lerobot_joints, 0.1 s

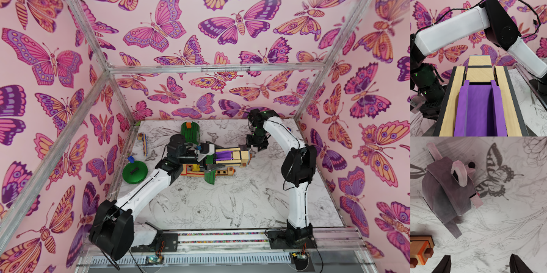R joints 15 127 120 -84 -1 17, 412 -192 115, -2 2 -100, -5 -100 -2, 55. L joints -27 78 53 18 63 21, 249 5 307, -2 -100 -5, -97 3 -25, 66. Camera -105 73 888, 62 0 -78, -2 -100 -1
{"right_j1.pos": 15.2, "right_j2.pos": 126.7, "right_j3.pos": 120.3, "right_j4.pos": -83.9, "right_j5.pos": -0.8, "right_j6.pos": 17.5, "right_grip.pos": 58, "left_j1.pos": -27.4, "left_j2.pos": 77.6, "left_j3.pos": 52.8, "left_j4.pos": 18.0, "left_j5.pos": 63.3, "left_j6.pos": 20.5, "left_grip.pos": 70}

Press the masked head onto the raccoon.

{"right_j1.pos": 15.1, "right_j2.pos": 127.9, "right_j3.pos": 121.0, "right_j4.pos": -85.5, "right_j5.pos": -0.5, "right_j6.pos": 16.8, "right_grip.pos": 59, "left_j1.pos": -26.9, "left_j2.pos": 76.6, "left_j3.pos": 52.9, "left_j4.pos": 15.6, "left_j5.pos": 64.3, "left_j6.pos": 20.3, "left_grip.pos": 27}
